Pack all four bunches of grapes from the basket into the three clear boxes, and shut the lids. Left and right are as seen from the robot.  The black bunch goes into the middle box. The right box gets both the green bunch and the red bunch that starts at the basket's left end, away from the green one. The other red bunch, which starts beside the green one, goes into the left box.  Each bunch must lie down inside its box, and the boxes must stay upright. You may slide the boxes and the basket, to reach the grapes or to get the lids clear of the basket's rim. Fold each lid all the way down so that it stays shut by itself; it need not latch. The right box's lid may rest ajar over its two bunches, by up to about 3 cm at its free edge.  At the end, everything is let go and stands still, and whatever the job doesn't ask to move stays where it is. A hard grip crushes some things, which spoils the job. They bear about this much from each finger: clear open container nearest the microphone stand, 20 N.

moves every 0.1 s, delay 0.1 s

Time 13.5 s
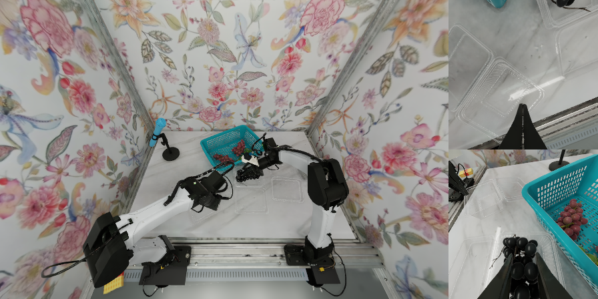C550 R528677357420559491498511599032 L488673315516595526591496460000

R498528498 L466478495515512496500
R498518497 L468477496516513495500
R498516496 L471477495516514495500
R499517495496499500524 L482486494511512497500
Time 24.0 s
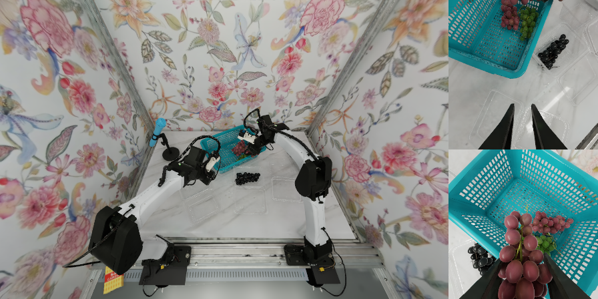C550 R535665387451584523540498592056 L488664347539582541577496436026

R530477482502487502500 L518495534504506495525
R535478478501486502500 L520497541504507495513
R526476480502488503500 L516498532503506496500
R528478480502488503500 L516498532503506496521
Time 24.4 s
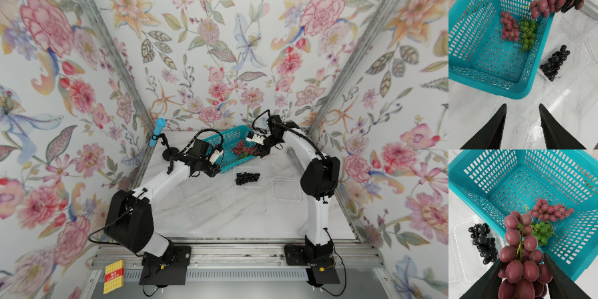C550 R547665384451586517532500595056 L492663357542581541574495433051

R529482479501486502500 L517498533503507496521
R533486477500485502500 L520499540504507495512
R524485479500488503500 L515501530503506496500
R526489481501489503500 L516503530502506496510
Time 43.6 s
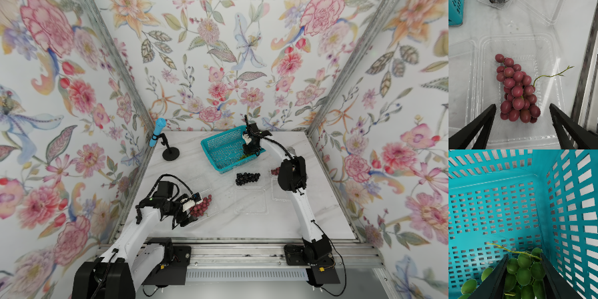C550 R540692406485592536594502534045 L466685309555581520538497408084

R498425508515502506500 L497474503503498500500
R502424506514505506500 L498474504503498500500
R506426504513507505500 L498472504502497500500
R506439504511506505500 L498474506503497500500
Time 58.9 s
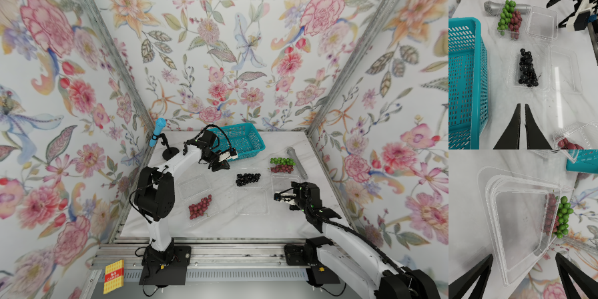C550 R591685334507570571504429570092 L509665357566575505509499400007

R499455514513499500500
R497431512516498500500
R499430511512499500500
R501445517502500499500
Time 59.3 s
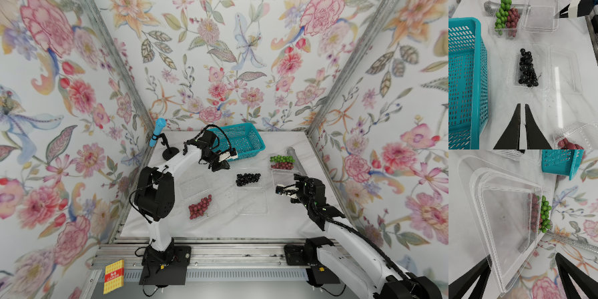C550 R591670340506559581505419559092 L509665357566575505509499400007

R502459522493500499500
R503472528489500499500
R503483531487499499500
R502493526488499500500
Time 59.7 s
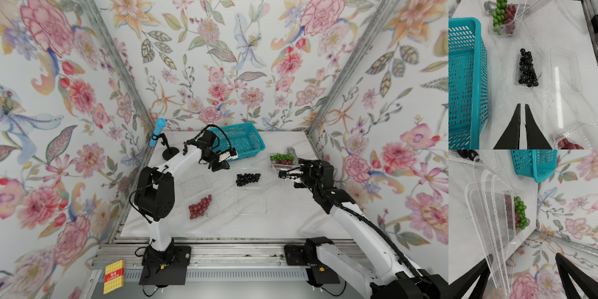C550 R592653351506559581505419558092 L509665357566575505509499400007

R503496528489501503500
R505499532490503506500
R506502532491505507500
R506508533491508510500
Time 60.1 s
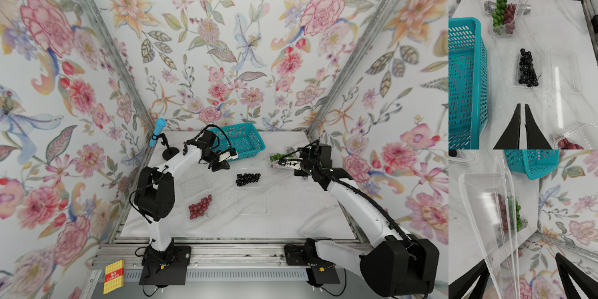C550 R593649363506566575507425565092 L509665357566575505509499400007

R506512533492510512500
R506514532492510513500
R507520531493512514500
R507525530493513515500
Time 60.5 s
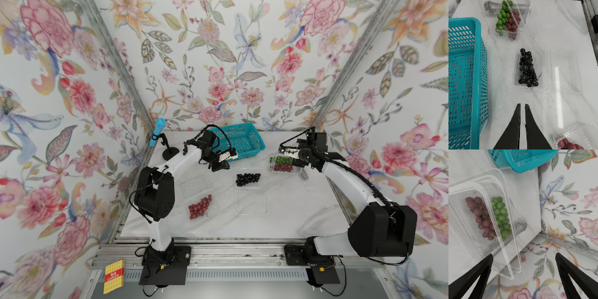C550 R596652375506571570520430568092 L509665357566575505509499400007

R506527526493513514500
R505530521494512513500
R504528516496511512500
R503525513497510511500
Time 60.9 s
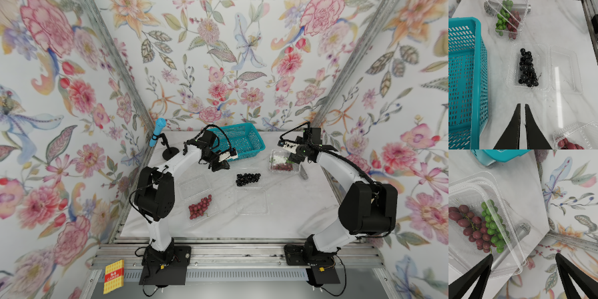C550 R598659383506575565536437569092 L509665357566575505509499400007

R502519512499508509500
R501515510500506507500
R501513508500505505500
R501514507500504504500
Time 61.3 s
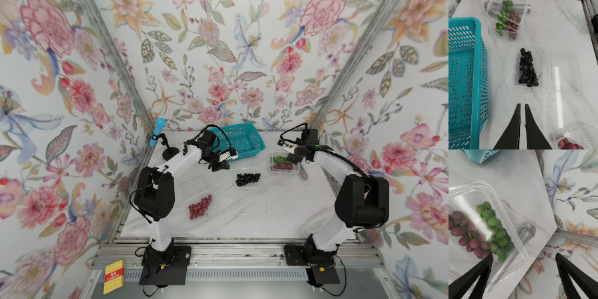C550 R599665386505577564545441567092 L509665357566575505509499400007

R501516505499503504500
R501517504499503504500
R501518502498503503500
R500521501498503503500
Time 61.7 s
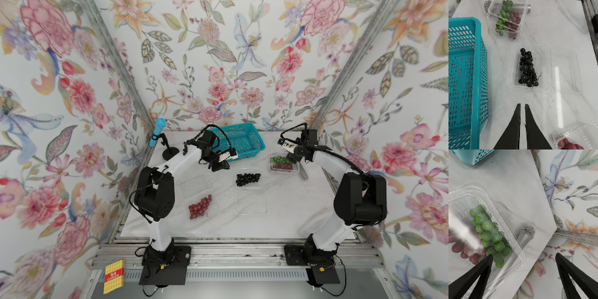C550 R600666388505575565548441565092 L509665357566575505509499400007

R499521499497502503500
R499520497496502503500
R499517497496501502500
R499516496496501502500
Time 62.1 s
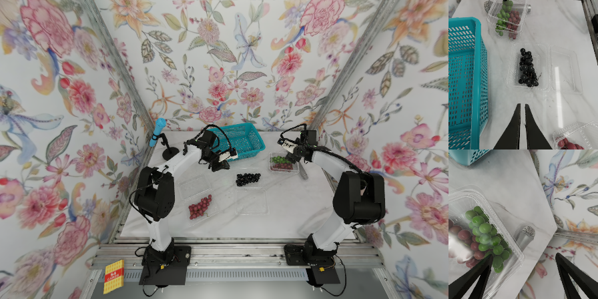C550 R600667389505575566550441563092 L509665357566575505509499400007

R499516496496501502500
R499516496496501502500
R499515496496501501500
R499513495497500501500
R500509496
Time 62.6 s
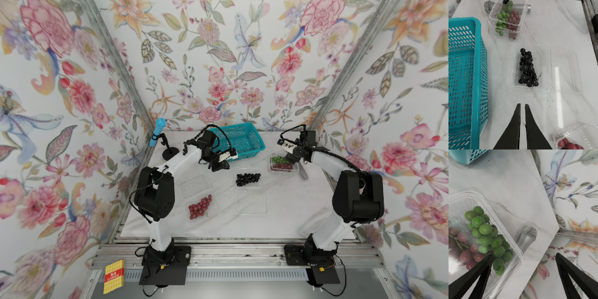C550 R600670389505576565551442564092 L509665357566575505509499400007

R500504497
hold
hold
hold
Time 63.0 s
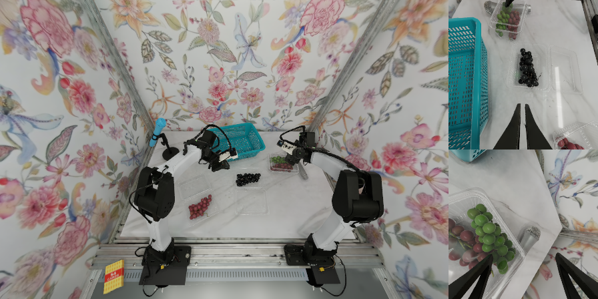C550 R600671388504577564551443564092 L509665357566575505509499400007

hold
R499490488499499499500
R497479478500498498500
R496469468500497498500
R492468461503492495500
R489469460506487492500
R488478463506485491500
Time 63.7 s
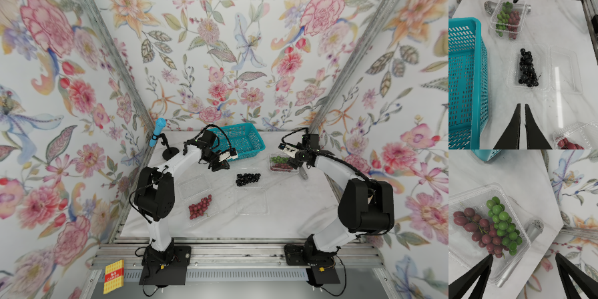C550 R599667378504578563548444567092 L509665357566575505509499400007

R488483465507483490500
R486483466508482490500
R485482469509483490500
R483479471510482490500
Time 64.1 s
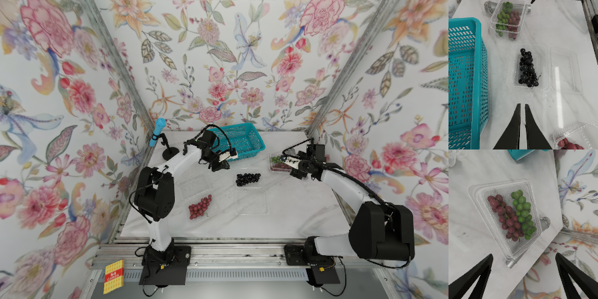C550 R597667363501577563534440572092 L509665357566575505509499400007

R482479471511481490500
R482481470510482490500
R480482469510481490500
R477484468509481490500
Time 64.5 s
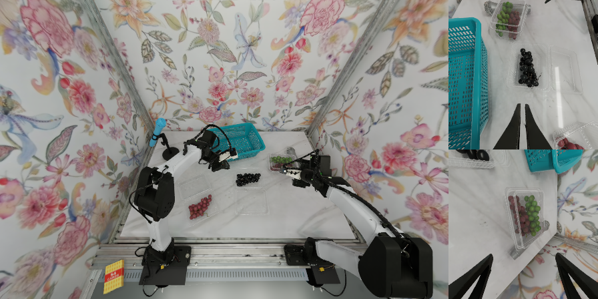C550 R593664352497573568517433572092 L509665357566575505509499400007

R477488468507482490500
R474490467506483491500
R472492467505485491500
R473493468504487492500
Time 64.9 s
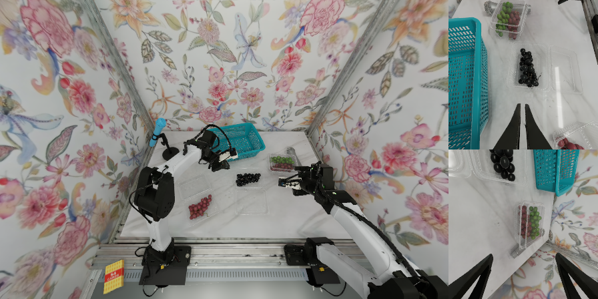C550 R586662341490569572500428570092 L509665357566575505509499400007

R473495470503492494500
R473497471502497495500
R472498471501501497500
R484497480501505498500
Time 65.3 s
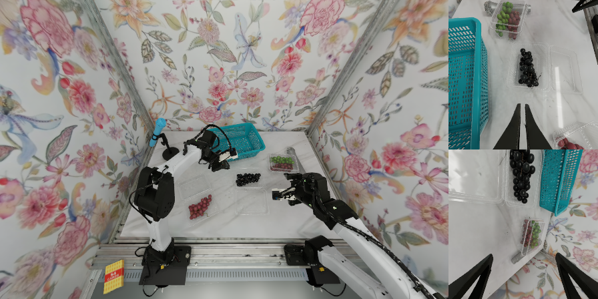C550 R574662331483569571485427567092 L509665357566575505509499400007

R487496484502508499500
R483496485503509500500
R473495481503507500500
R483493488504508501500
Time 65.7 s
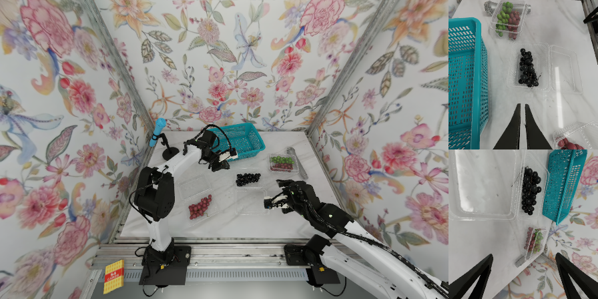C550 R564663323483570569482429568092 L509665357566575505509499400007

R485490491505510502500 L512508498
R480485492506510503500 L524516496
R468482487507507504500 L532524494
R476480493507507505500 L529523493
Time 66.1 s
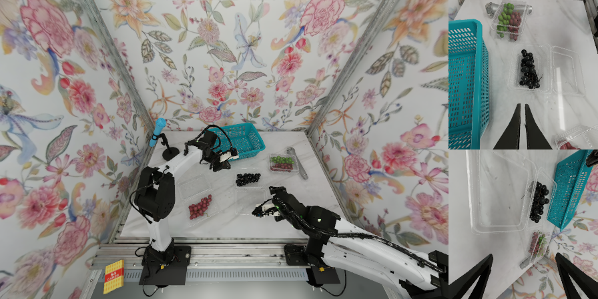C550 R556666317486572568480431569092 L511666357567574506509501400007

R478482494507509505500 L529527495
R476482491507508506500 L529533497498499501500
R465482486506506506500 L533541496497499501500
R474482491506506506500 L528538495496499502500
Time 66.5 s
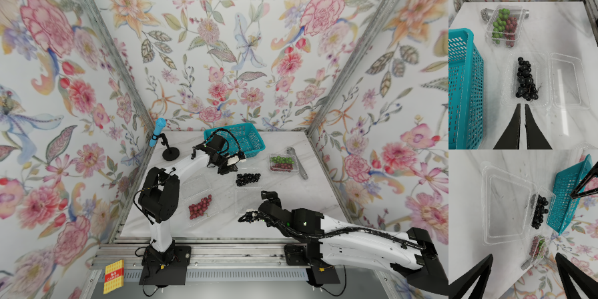C550 R546667312488572569480430569092 L520669355568573507508503400007

R478491494506507506500 L522537497496499502500
R478500494506506506500 L517535501497498501500
R474506491506504505500 L516537501497498501500
R479508496506503506500 L510539499497499502500
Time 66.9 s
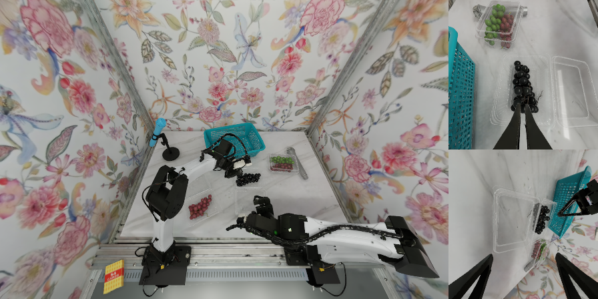C550 R539670307490572569481430569092 L527675354568573507508502400007

R487505502506504508500 L506535497497499502500
R493504506506503508500 L502530498497499502500
R496505505506502506500 L501527499497499502500
R495503505505502505500 L501526499497500502500
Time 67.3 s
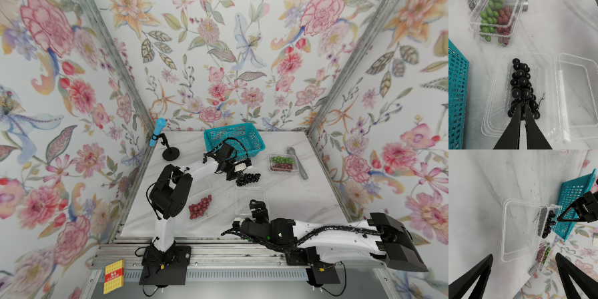C550 R537676306490571570484430569092 L528680354568573507508502400007

R495500506505502505500 L500526497497500502500
R495498506505501504500 L500526497496500503500
R496499505505501504500 L500526496496500503500
R496500505505501503500 L500525497496500503500
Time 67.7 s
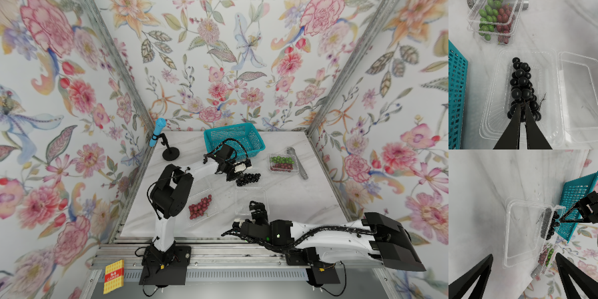C550 R536680306489571570485429569092 L528682354568573507508503400007

R497500505505501503500 L499525497497500502500
R497497505505501503500 L499524497497500502500
R496493505505501503500 L500524496496500503500
R496491505505501503500 L501521497496500502500
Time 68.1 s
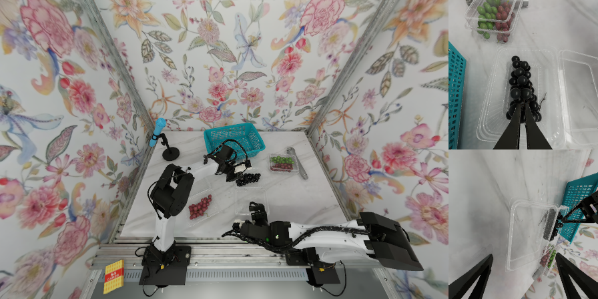C550 R536683306489571570485429569092 L528683354568573507508503400007

R497491505505501502500 L501520497497500502500
R497491505505501502500 L501520498497500502500
R498491504505501502500 L501520497496500502500
R498492504504501502500 L499519497496500503500
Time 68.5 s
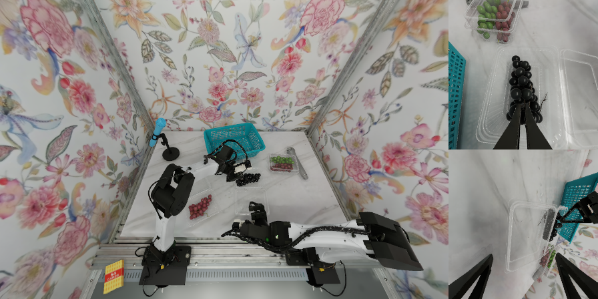C550 R536682306488570571486428568092 L528684354568573507508502400007

R498493503503501501500 L499512497497500502500
R498495502 L499504498
R498496501 L500501498
R498497500 L500501498
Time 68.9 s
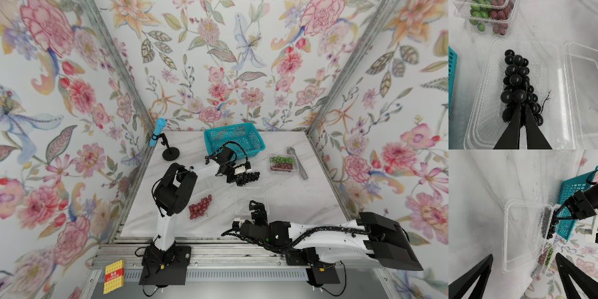C550 R536681307489568573487426566092 L528688354567574506508500400007

R498497500
R498497500
R498498500
R499498500
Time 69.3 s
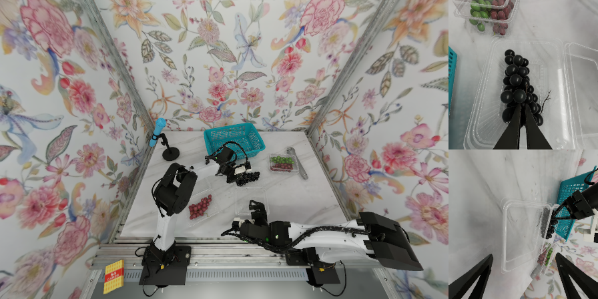C550 R536681307489567573487426566092 L528688354567574506508500400007

hold
hold
hold
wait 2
R500511503 L497504499499500507500
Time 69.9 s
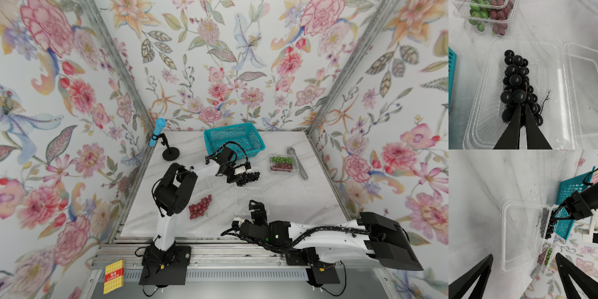C550 R536680307489567573488426566092 L528688354567574505508500400007

R501521506500499501500 L495508499499500514500
R501523511 L495507500499500513500
R503523515 L495507500500500509500
R499514518499497499500 L495506500500500505500
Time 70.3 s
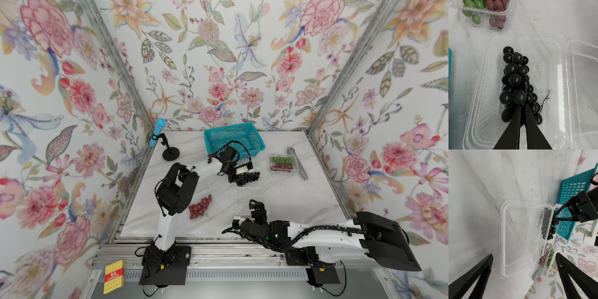C550 R536683310489566574489425566092 L528688353560580505509499400007

R496508518499497499500 L495505500500501504500
R497496511499496499500 L496505501500501503500
R498486505498496498500 L496504501501501503500
R497474500498496498500 L497504501
